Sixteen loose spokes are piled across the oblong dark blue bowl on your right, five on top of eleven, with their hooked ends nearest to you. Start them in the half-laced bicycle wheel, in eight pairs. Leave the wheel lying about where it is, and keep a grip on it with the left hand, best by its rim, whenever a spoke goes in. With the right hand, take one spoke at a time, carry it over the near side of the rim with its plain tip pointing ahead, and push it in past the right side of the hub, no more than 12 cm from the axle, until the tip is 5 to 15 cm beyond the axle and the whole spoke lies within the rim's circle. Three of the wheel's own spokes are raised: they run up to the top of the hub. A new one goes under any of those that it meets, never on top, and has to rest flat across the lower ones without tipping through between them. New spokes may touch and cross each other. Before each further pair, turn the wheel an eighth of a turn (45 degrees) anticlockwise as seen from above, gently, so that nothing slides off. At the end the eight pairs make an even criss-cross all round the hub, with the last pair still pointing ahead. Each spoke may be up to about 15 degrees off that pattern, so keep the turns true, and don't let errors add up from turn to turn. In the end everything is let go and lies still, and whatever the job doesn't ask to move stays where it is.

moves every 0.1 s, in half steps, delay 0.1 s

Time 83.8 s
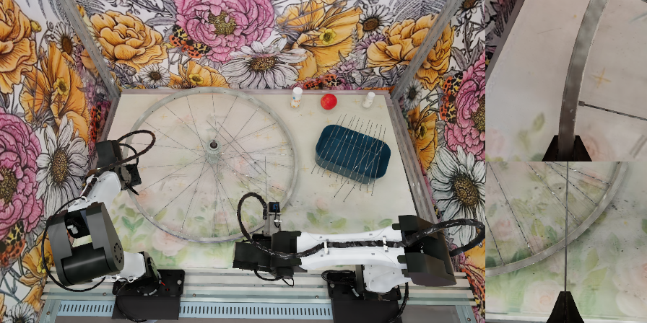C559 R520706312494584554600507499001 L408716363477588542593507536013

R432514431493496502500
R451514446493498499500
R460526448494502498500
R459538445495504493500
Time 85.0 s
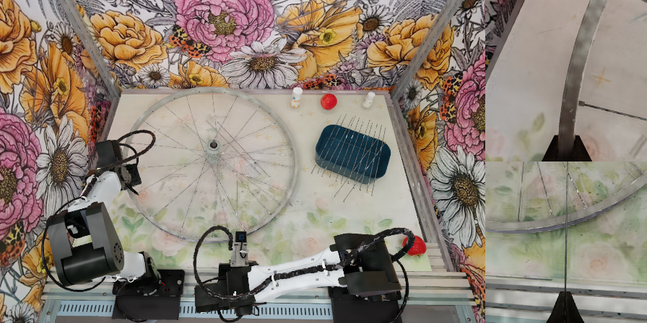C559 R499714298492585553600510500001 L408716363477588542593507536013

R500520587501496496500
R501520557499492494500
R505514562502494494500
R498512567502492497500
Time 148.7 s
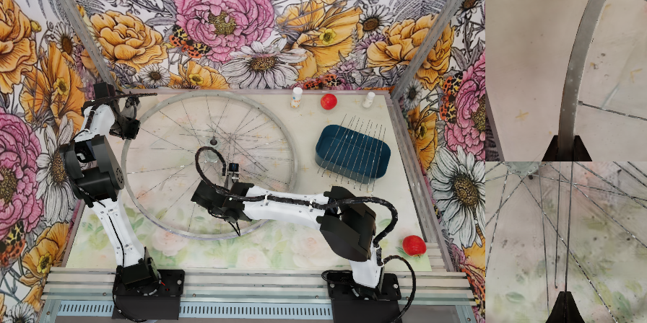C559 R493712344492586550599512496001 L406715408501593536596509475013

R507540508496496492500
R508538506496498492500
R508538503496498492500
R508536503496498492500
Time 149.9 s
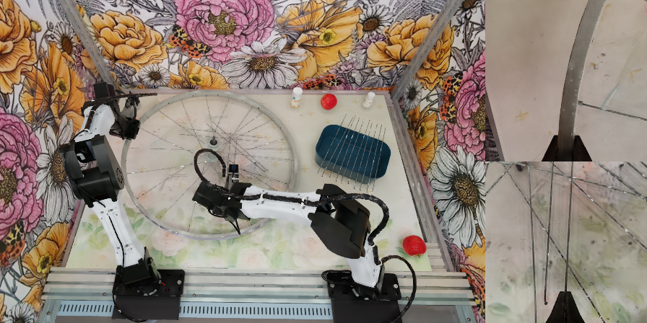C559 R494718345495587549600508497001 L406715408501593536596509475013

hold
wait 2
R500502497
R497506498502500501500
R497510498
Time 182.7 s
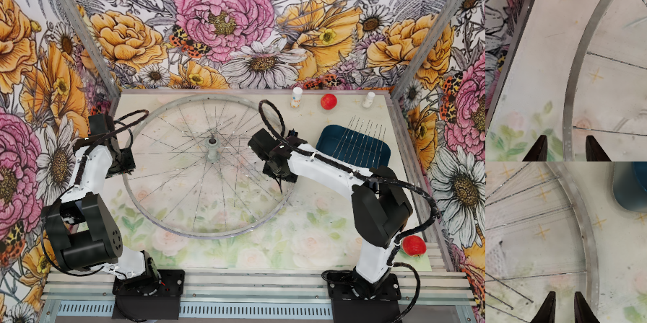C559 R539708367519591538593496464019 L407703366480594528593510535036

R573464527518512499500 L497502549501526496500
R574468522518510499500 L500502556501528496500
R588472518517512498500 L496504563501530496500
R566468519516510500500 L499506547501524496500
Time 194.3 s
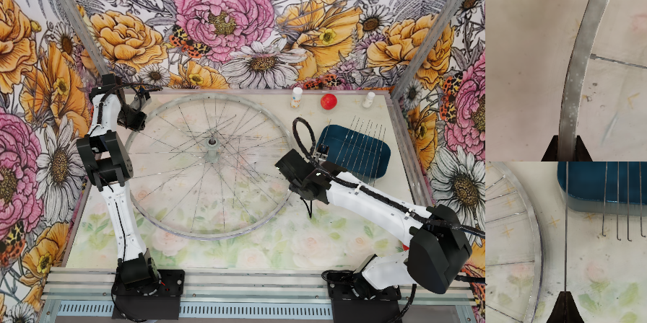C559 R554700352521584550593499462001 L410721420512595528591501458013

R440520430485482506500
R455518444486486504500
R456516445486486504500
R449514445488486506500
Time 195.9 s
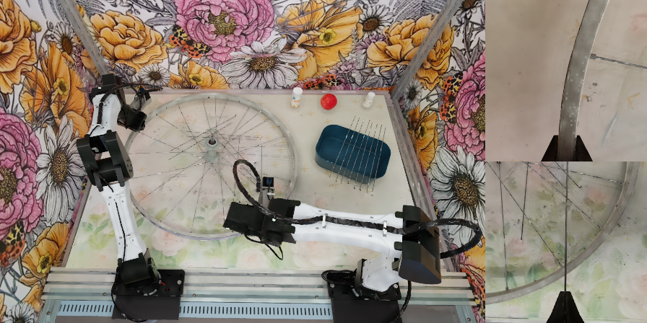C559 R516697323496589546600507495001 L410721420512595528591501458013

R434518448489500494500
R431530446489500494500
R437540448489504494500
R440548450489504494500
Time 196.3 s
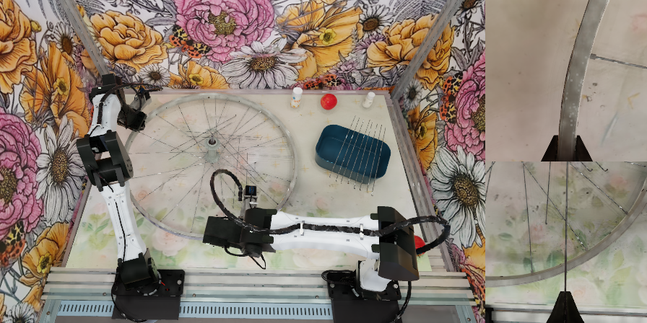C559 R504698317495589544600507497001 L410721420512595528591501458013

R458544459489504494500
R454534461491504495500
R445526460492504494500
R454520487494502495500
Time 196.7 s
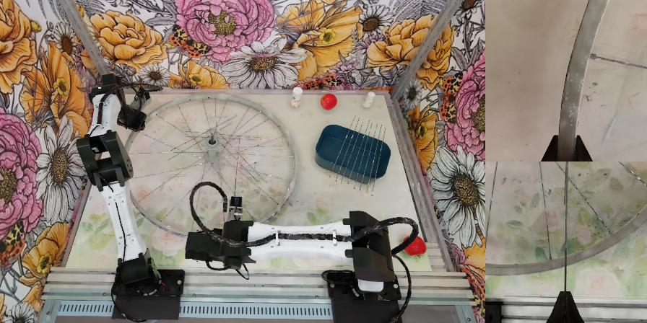C559 R495702311495590543600507496001 L410721420511595527591501458013

R478524515493502492500
R509528553493502489500
R512526578492502491500
R507526562492498491500
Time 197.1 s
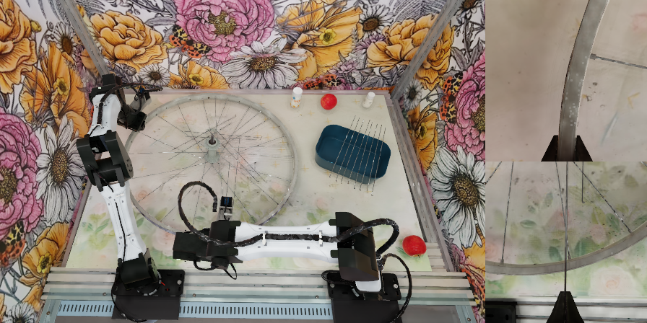C559 R490702313495590543599508494001 L410721420511595527591501458013

R501534560496494492500
R496540560498492493500
R495546575498492493500
R501546567498494493500
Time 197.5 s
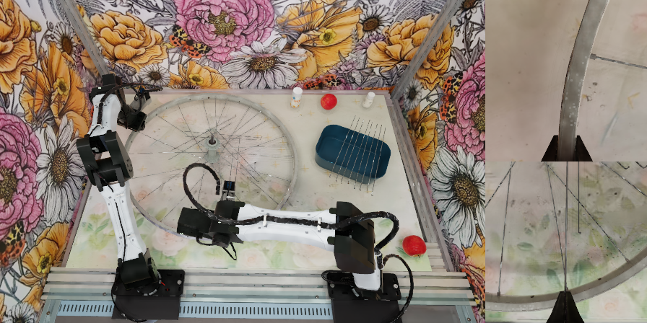C559 R491703324496590543599508492001 L410721420511595527591501458013

R503550571501494493500
R499552566502492494500
R501554564503492492500
R503552548502494491500
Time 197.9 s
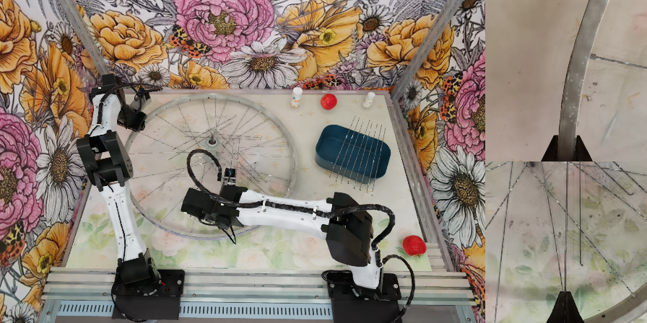C559 R491705335496589545599508492001 L410721420511595527591501459013

R505550542500496490500
R504546537500494490500
R506546538500496490500
R506542538502496491500
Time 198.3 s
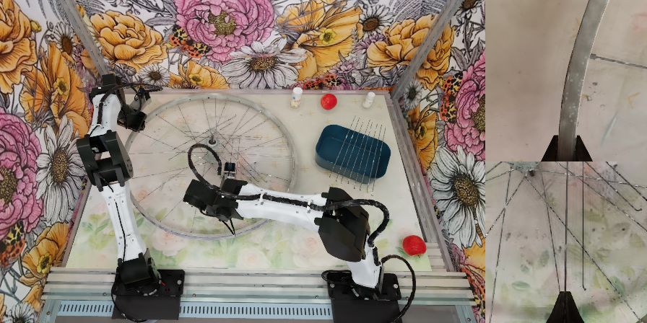C559 R491708341496589546599508493001 L410721420511595527591501459013

R505538532501498493500
R505536527501496493500
R506536522501498493500
R507536521499498492500
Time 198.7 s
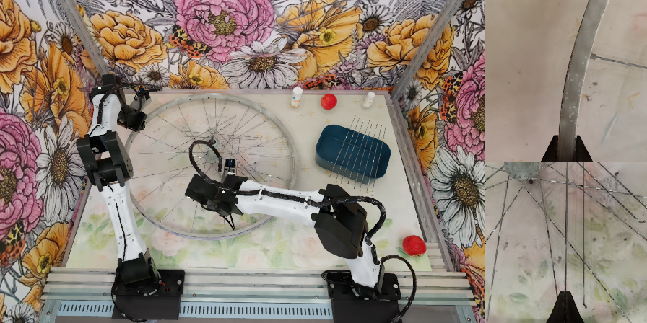C559 R491710345496588547599508494001 L410721420511595527591501459013

R508538522499498492500
R507540523499498492500
R507536521499498492500
R506534515499498492500
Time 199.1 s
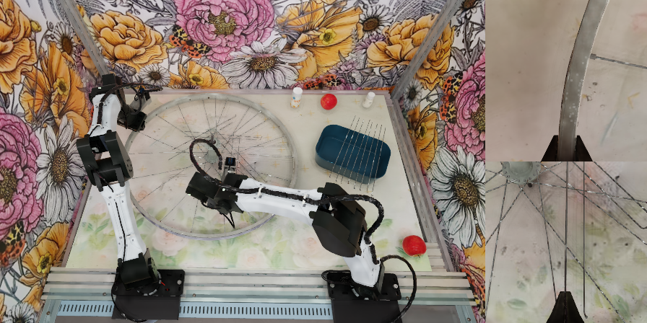C559 R491711347497588548600507493001 L410721420511595527591501459013

R504532511498498493500
R504528511499498494500
R505528509499498494500
R505528509498498493500
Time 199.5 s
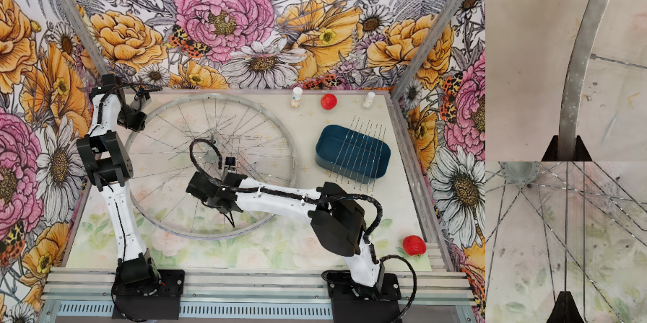C559 R491712348497588548600507494001 L410721420511595527591501459013

R508528506498498493500
R508522503498498493500
R504510501
hold
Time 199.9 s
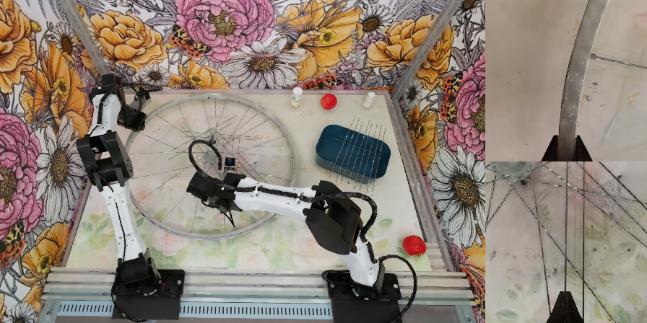C559 R492715349499588547600504495001 L410721420511595527591501459013

hold
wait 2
R501504498
R500508497502500501500
R497512498
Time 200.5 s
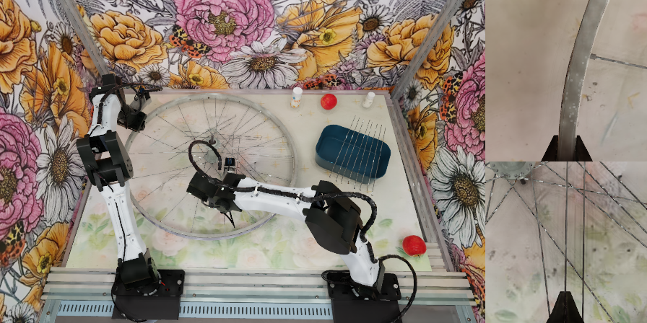C559 R492715349499588547600504495001 L410721420511595527591501459013

R494512498504502501500
R490504500503502502514
R493504499503502502508
R494502498502500501507
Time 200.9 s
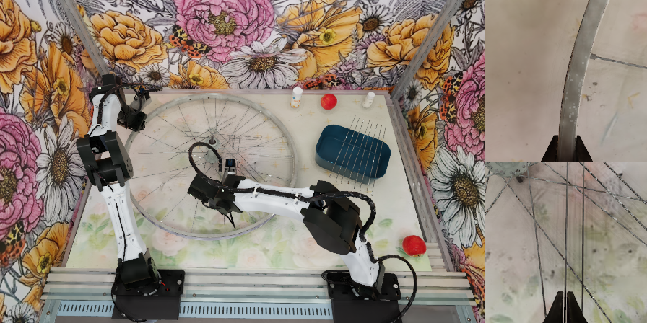C559 R492717349499588548600503495008 L410721420511595527591501459013

R495500496
R495496496
R497492498
R498474499
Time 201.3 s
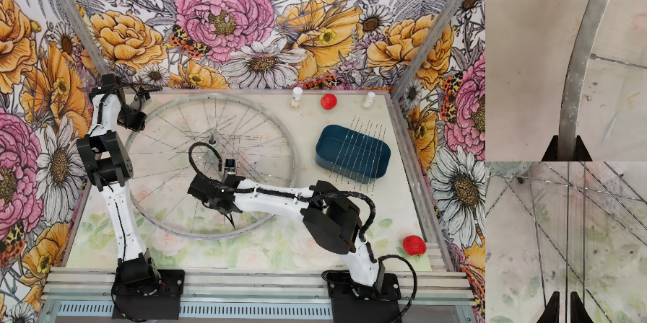C559 R492717349499588548600504495011 L410721420511595527591501459013

R500456500
R511432509502502501500
R522412517503504502500
R547416531503508502506 L498500499
R567422545503512502506 L498500499503498500500
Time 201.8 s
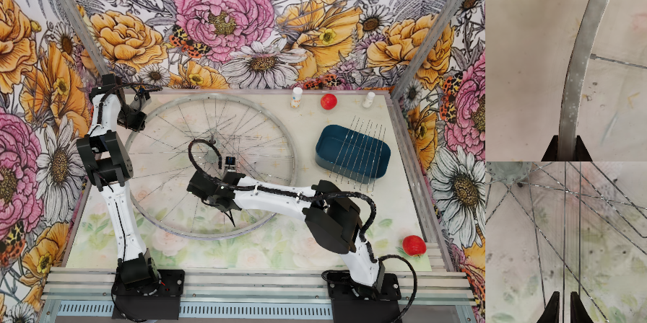C559 R494714350501588547600502494013 L410721420511595527591501459013

R577430551505514504500 L497502498
R559448531503508502500
R561464523503506500500 L497504500504498498500
R563468524503506500500 L493504499
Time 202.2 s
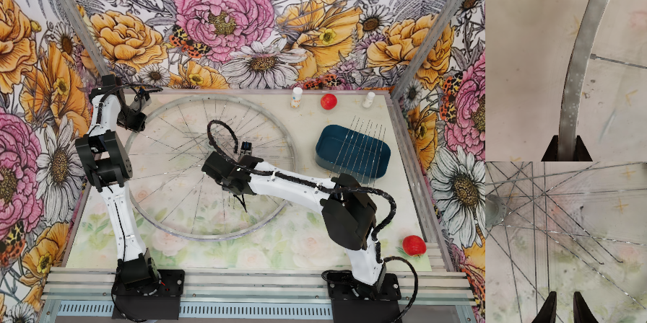C559 R505708358505588548599502486017 L410721419511595528591501459013

R575468534503510500500 L492504497504496498500
R555462530505508504500 L494504501504496498500
R555460530506508505500 L493504499505494497500
R557464524508506506500 L490504497505494497500
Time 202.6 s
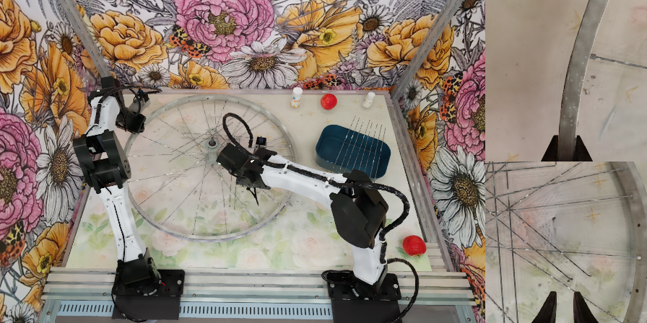C559 R516708363511588546598498480017 L410721417512595528592501460013

R572466528508508503500 L488504496505492497500
R560466527508508506500 L488504499505494497500
R562464528509508505500 L490502497507492498500
R564468522509508505500 L488502496508490496500
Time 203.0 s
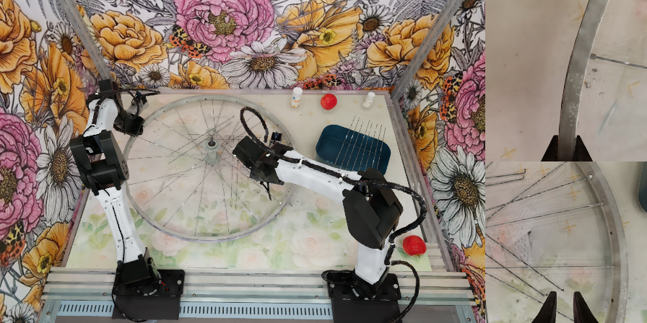C559 R527707366515587546597497475017 L409722415512595529593500463013

R577470522509510505500 L486500492508490496500
R562468521509508505500 L488500499507492498500
R562466518509508505500 L487500497507490498500
R563468514510506503500 L487498494508488499500
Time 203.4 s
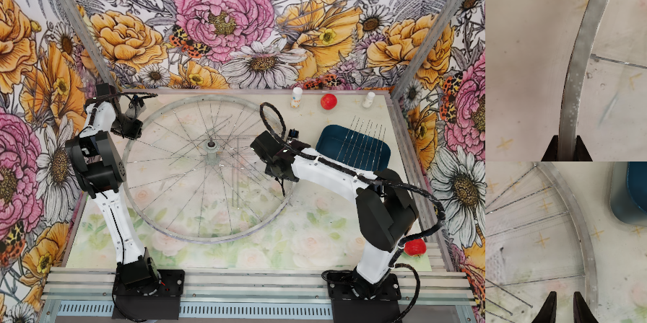C559 R539707369519587546595496468017 L408722412512595530594499466013

R577470512510508503500 L483498489508486499500
R563470511510508503500 L484498495507488498500
R561470513510508503500 L484500495506486499500
R563472511510506503500 L482500491506484499500
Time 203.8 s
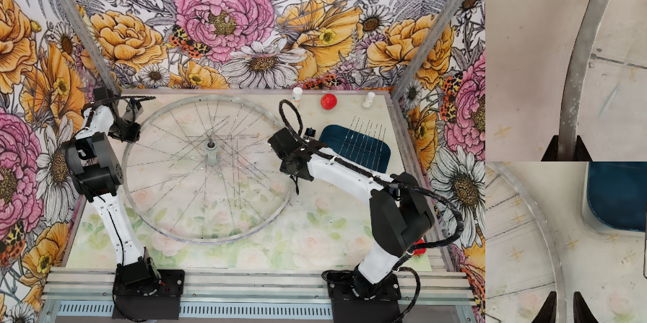C559 R551707370523586545593495463017 L407722409511594531595499470014

R581476507510508503500 L480498484507482501500
R561474507510506503500 L482498491506484502500
R555478508510504503500 L481498488506482502500
R555482508510502503500 L479498481506480502500
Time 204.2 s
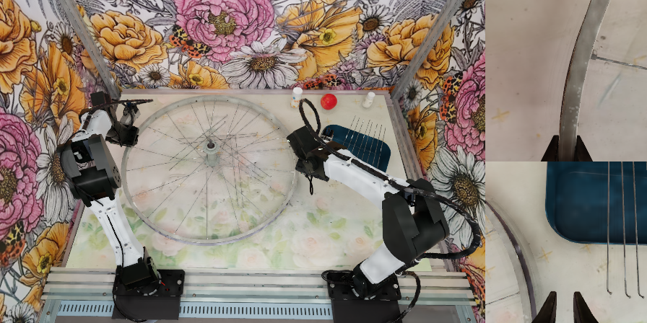C559 R564707370527585545590494457017 L405722404510594532597498476014

R573490504510504503500 L477500471506476502500
R562486505509504505500 L476502479503478502500
R537492508511500506500 L476502466503470502500
R513502513511496509500 L476500450505462504500
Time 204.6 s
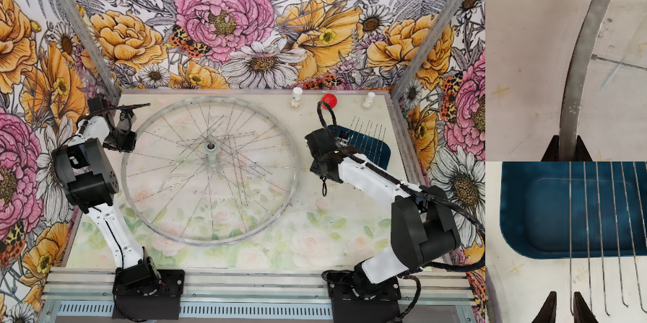C559 R576709370531584544588492452017 L404722398508594532599498483014

R505506509508494509500 L477500449505462504500
R500496510508496509500 L476498446505458504500
R489484514510496510500 L479500446508456503500
R484480513510496510500 L482500455509460505500
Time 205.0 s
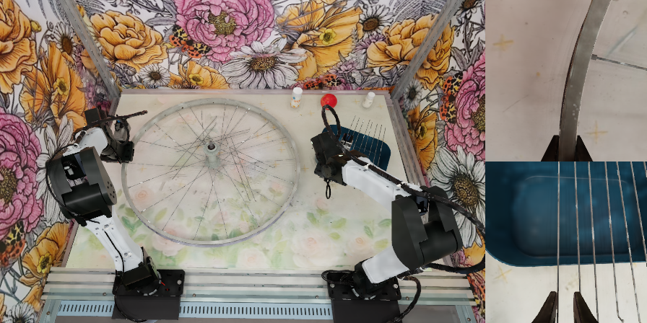C559 R579712369531584544588492452017 L404722386503595531600498499014

R485482509508496509500 L483498464509462505500
R487484507508496509500 L484498475509464505500
R488484506507496508500 L486500476511464506500
R489484504507496508500 L487498474511462506500
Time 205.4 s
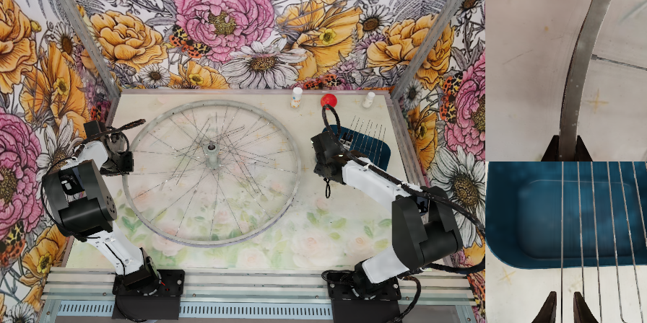C559 R578711370530584546588494453017 L405722374498595530599498513014

R492488504503498505500 L487498477511462506500
R495494503 L486498482509464507500
L483498499509470507500
L482498501509470507500
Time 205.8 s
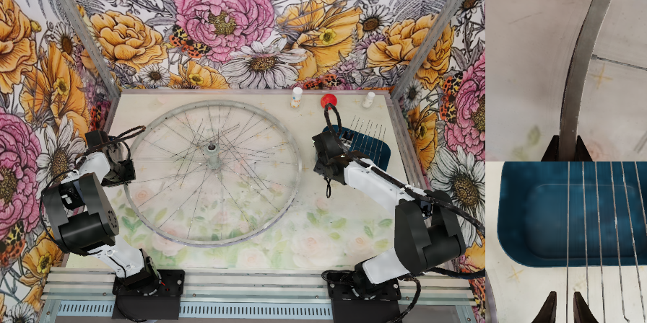C559 R577710371527584548589498454017 L406722366495596529597498524014

L483498502509470507500
L482498504508470509500
L482496506507470508500
L481496508507472508500
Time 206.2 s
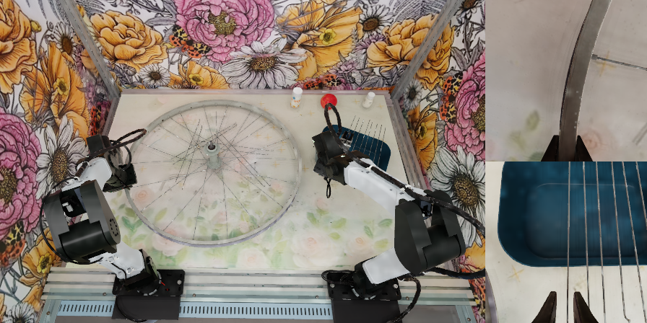C559 R577710371527584548589498454017 L407721362493596528595498530014

L482498506505470507500
L483500502503470505500
L483500502501468506500
L483500505501470506500
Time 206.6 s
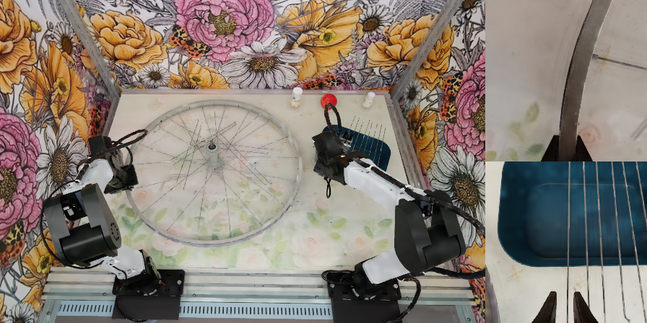C559 R577710371527584548589498454017 L408721360492596527594499533014

L482500506502470504500
L479500511503474505500
L478498515505476507500
L477498520507476508500
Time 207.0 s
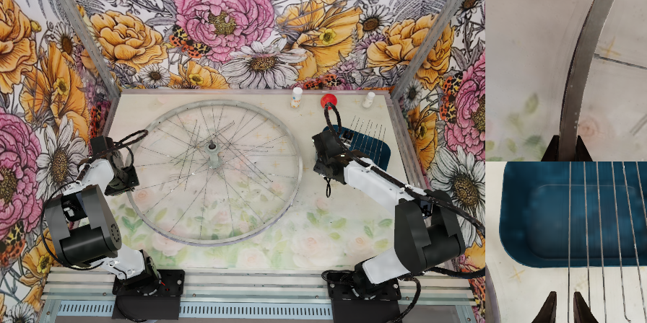C559 R577709371527584548589498454017 L409721358492597523593499536014

L476498521507478508500
L476496521508478509500
L474496523509480507500
L477496523509482507500
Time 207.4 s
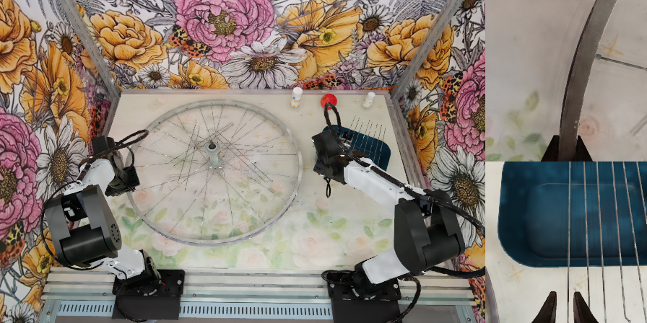C559 R577710371527584548589498454017 L409721358490597522592500538014

L480496522509486505500
L481496524509490505500
L484496520508492503500
L486494517508494503500
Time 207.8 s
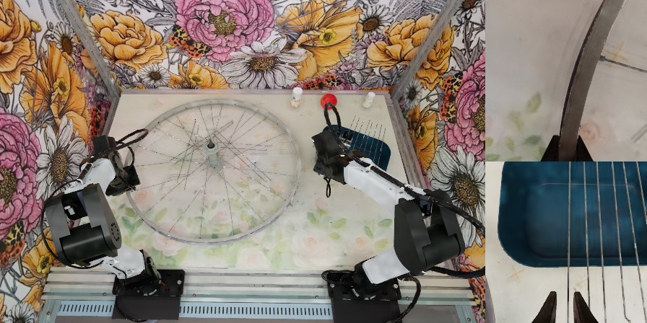C559 R577710371527584548589498454017 L409722359488597523590501543014

L490492515508498503500
L492492514508498503500
L493492512506500502500
L495492509
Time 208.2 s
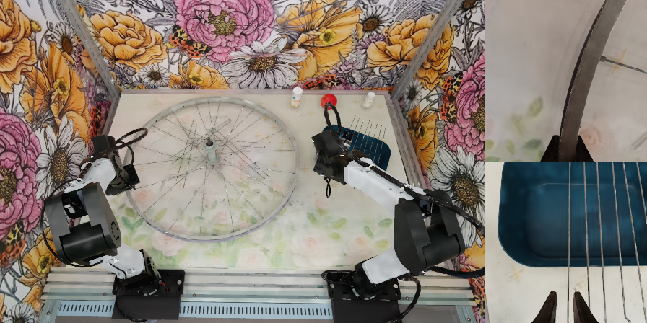C559 R577710371527584548589498454017 L408721360487596524589501545014

L498494506
L500496503
hold
hold
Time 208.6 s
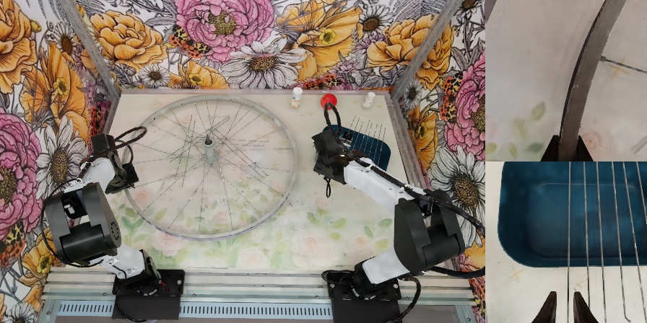C559 R577710371527584548589498454017 L407721361485596525589502545014

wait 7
R501504498
R502508497
R502514497
R502518497
R504524495
R505528494
R507528491
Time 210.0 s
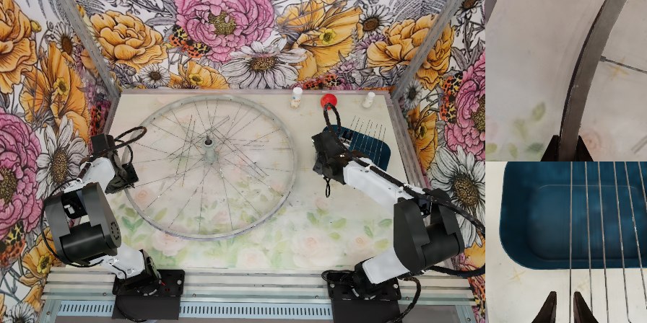C559 R577710372527583548589498454017 L407721361485596525589502545014

R506526492
R506524492
R506524492
R507522491
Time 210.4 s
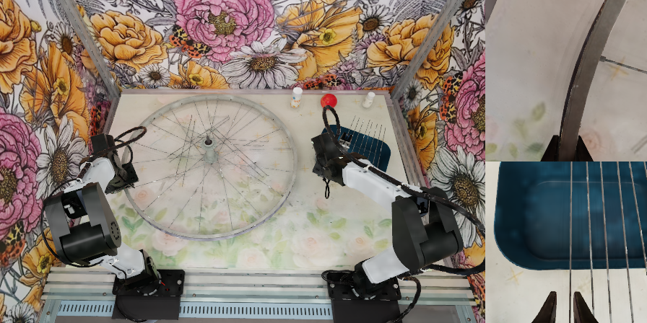C559 R577712371527583548589498454017 L407721361486596525589502545014

R507520491
R506516492
R506516492
R506516492498500499495
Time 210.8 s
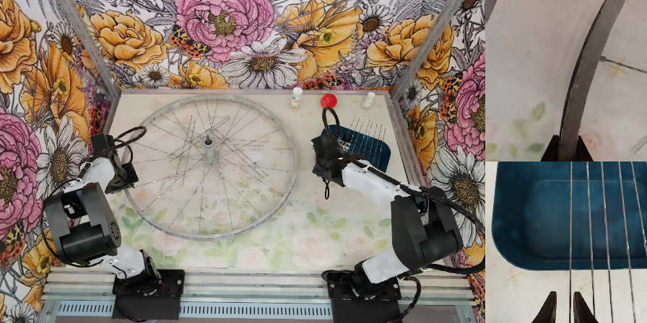C559 R577713371527583549589498454017 L407721361486596525589502545014

R507516491498500499495
R506514492498500499493
R504506495500500500495
R500500500500500500495
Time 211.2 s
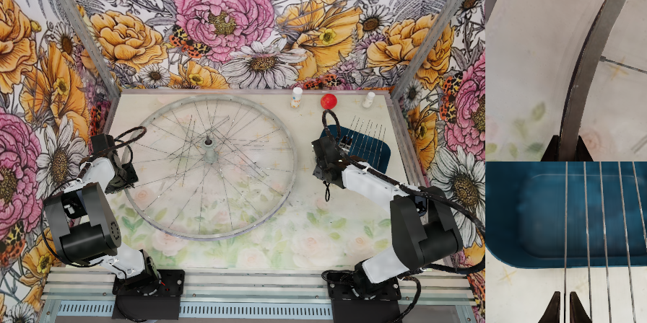C559 R578715370527584548589498454008 L407721361486596525589501545014

R500498500500500500495
hold
hold
hold
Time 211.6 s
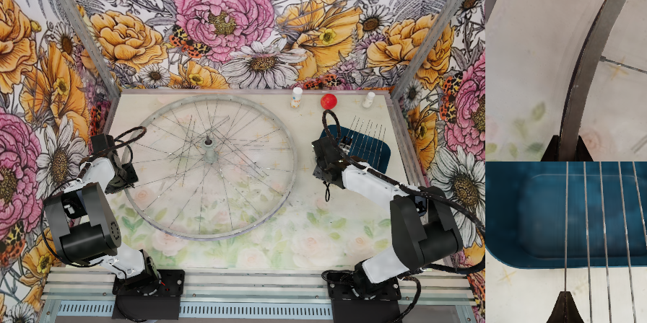C559 R578715370527584548589498453001 L407721361486596525589501545014

hold
R500488500500500500506
R500474500
R493456487
R484436472
R470420454
R460414441
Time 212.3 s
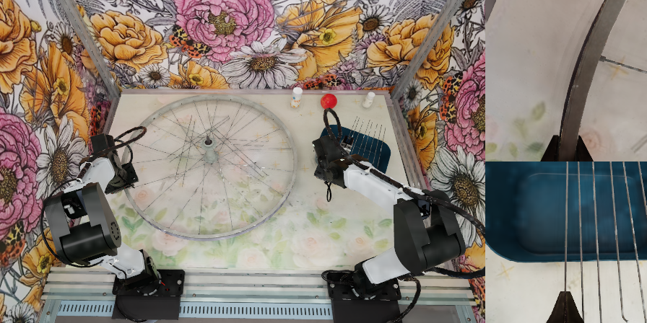C559 R578711368528584546589496454001 L407721361486596525589501545014

R470436454
R489464469
R502484484500506500500
R503486492
